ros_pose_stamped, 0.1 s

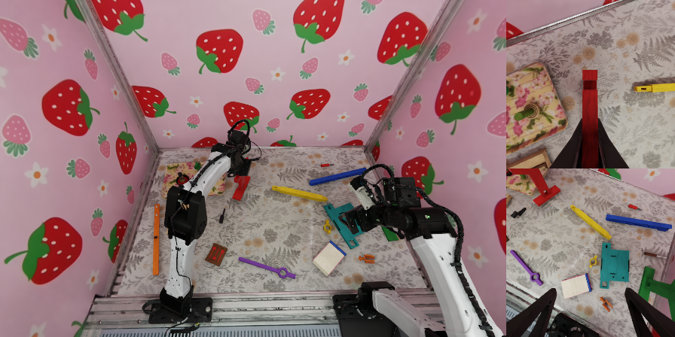R 230 -261 241, 51 24 -82, 43 -90 0, 95. L 494 110 141, 42 -16 -89, -35 -94 0, 16. Camera -107 71 893, 63 -1 -78, -2 -100 0
right_pose: {position: {x: 0.2300, y: -0.2606, z: 0.2415}, orientation: {x: -0.932, y: -0.209, z: -0.290, w: 0.064}}
right_gripper: {position: 0.0948}
left_pose: {position: {x: 0.4937, y: 0.1099, z: 0.1410}, orientation: {x: 0.958, y: -0.171, z: 0.227, w: 0.043}}
left_gripper: {position: 0.0165}

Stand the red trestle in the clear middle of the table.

right_pose: {position: {x: 0.2299, y: -0.2606, z: 0.2414}, orientation: {x: -0.932, y: -0.209, z: -0.290, w: 0.065}}
left_pose: {position: {x: 0.5015, y: 0.1072, z: 0.1605}, orientation: {x: 0.952, y: -0.169, z: 0.252, w: 0.047}}
left_gripper: {position: 0.0000}
